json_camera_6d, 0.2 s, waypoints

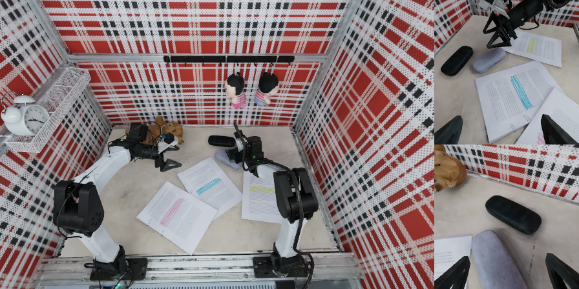R 88 20 1000, -44 -27 86, 87 -36 33, 86. L -170 51 847, 83 18 52, 23 74 -63, 88. Camera 899, 1 -63 -78
{"right": {"position": [0.088, 0.020, 1.000], "rotation": [-0.220, -0.891, -0.397, 0.871, -0.363, 0.331], "gripper": 0.086}, "left": {"position": [-0.170, 0.051, 0.847], "rotation": [0.500, -0.649, -0.573, 0.233, 0.738, -0.633], "gripper": 0.088}}

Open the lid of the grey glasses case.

{"right": {"position": [0.118, 0.069, 0.981], "rotation": [-0.261, -0.818, -0.512, 0.788, -0.487, 0.376], "gripper": 0.086}, "left": {"position": [-0.170, 0.051, 0.847], "rotation": [0.502, -0.646, -0.575, 0.225, 0.740, -0.634], "gripper": 0.088}}
